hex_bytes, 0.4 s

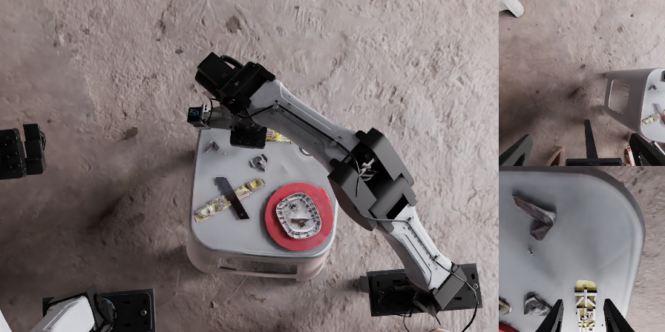R 4 1040 273, 3 100 -2, 11 2 99, 41. L -349 755 184, -4 90 44, 100 1 8, 95. Camera 1065, 0 98 19, 100 0 0

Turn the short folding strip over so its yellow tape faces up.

7F4801879800800800917800800800800800800000
